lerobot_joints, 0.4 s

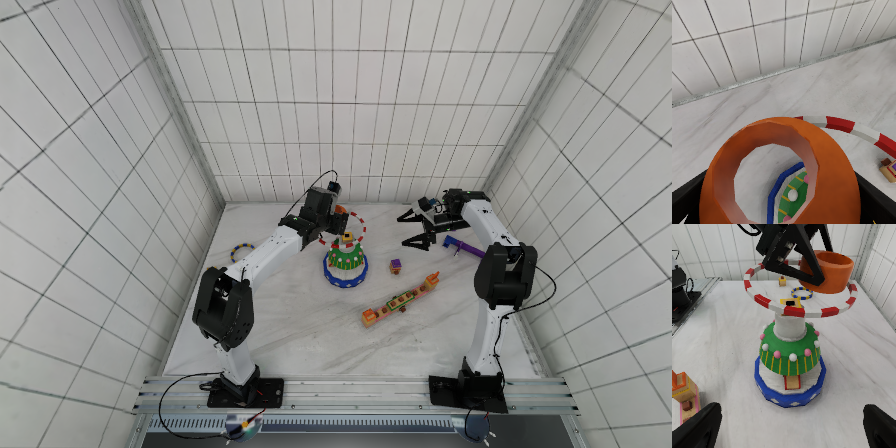R joints 5 122 111 -81 -71 -92, 408 -152 231, 0 95 -32, 100 0 -1, 92. L joints -28 101 86 -21 -3 -3, 461 66 241, 73 -34 -59, -41 -91 1, 79. Camera -129 61 893, 65 0 -76, 0 -100 0
{"right_j1.pos": 4.9, "right_j2.pos": 121.8, "right_j3.pos": 110.6, "right_j4.pos": -81.4, "right_j5.pos": -71.1, "right_j6.pos": -92.1, "right_grip.pos": 99, "left_j1.pos": -28.1, "left_j2.pos": 101.2, "left_j3.pos": 86.4, "left_j4.pos": -21.4, "left_j5.pos": -2.8, "left_j6.pos": -3.0, "left_grip.pos": 85}

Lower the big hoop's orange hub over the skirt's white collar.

{"right_j1.pos": 4.9, "right_j2.pos": 121.8, "right_j3.pos": 110.6, "right_j4.pos": -81.4, "right_j5.pos": -71.1, "right_j6.pos": -92.1, "right_grip.pos": 100, "left_j1.pos": -31.5, "left_j2.pos": 93.3, "left_j3.pos": 77.1, "left_j4.pos": -14.7, "left_j5.pos": 4.5, "left_j6.pos": 2.7, "left_grip.pos": 41}
